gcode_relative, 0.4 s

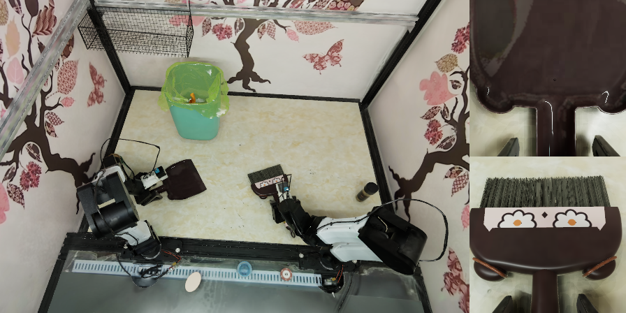R 204 -139 15, 73 29 -62, 37 -93 0, 53. L 216 334 20, 27 -44 -86, -85 -52 -1, 59. Camera -177 28 983, 51 1 -86, 5 -100 2

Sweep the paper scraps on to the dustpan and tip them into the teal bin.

T1 G91 G1 X-4.1 Y-4.4 Z8.9 A-2.5 B1.4 C0.3 S53.9
T2 G91 G1 X-3.4 Y0.4 Z19.2 A-0.2 B0.7 C0.2 S60.0
